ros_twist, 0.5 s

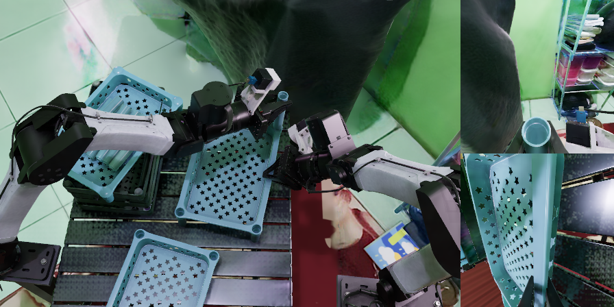R 227 -136 66, 9 72 -69, -8 -68 -72, 11. L 353 -149 167, 54 -83 -16, -84 -55 0, 20. Camera -220 -93 988, 47 5 -88, 11 -99 0

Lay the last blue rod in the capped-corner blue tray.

right_twist: {linear: {x: -0.001, y: 0.000, z: -0.001}, angular: {x: 0.00, y: 0.01, z: 0.01}}
right_gripper: {position: 0.000}
left_twist: {linear: {x: 0.000, y: 0.001, z: 0.085}, angular: {x: -0.20, y: -0.13, z: 0.00}}
left_gripper: {position: 0.000}
